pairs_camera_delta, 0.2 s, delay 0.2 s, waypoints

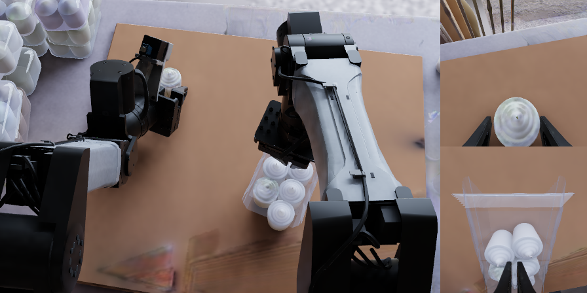R 103 20 792, 0 45 89, 91 36 -18, 8. L -87 -98 907, 35 -46 81, 92 35 -20, 54. Camera 806, 0 -44 -90

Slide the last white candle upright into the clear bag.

R: position x=+0 y=-1 z=-1 rotation rx=+0.3 ry=-0.1 rz=-0.2 grip=-8 | L: position x=+0 y=-6 z=-2 rotation rx=+1.0 ry=-0.6 rz=-0.3 grip=-1
